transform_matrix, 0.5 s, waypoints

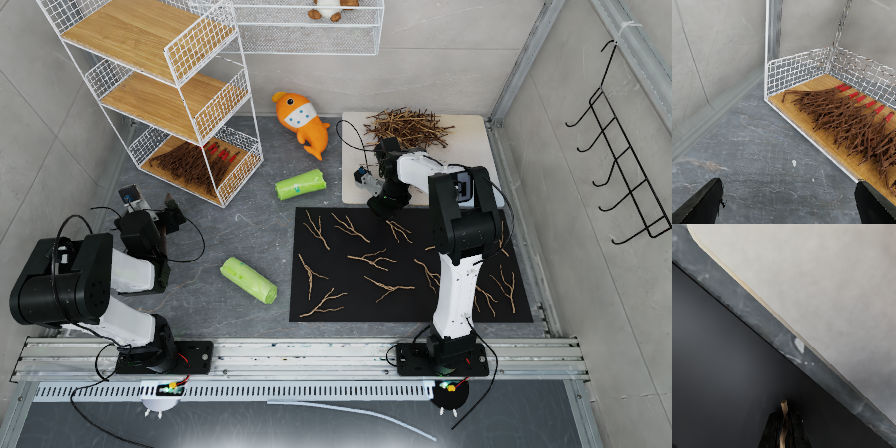R 375 -194 16, 8 8 -99, 68 -74 0, 5. L 341 384 102, 90 34 -26, 37 -93 7, 88. Camera -173 -47 891, 51 -2 -86, 0 -100 3
right matrix: 0.731 0.678 0.078 0.375 0.673 -0.735 0.078 -0.194 0.111 -0.004 -0.994 0.016; gripper: 0.005
left matrix: 0.216 0.372 0.903 0.341 0.165 -0.925 0.342 0.384 0.962 0.075 -0.261 0.102; gripper: 0.088

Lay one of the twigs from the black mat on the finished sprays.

right matrix: 0.979 0.169 0.113 0.359 0.160 -0.983 0.088 -0.135 0.126 -0.068 -0.990 0.105; gripper: 0.000
left matrix: 0.431 -0.023 0.902 0.300 -0.088 -0.996 0.017 0.305 0.898 -0.087 -0.431 0.131; gripper: 0.056
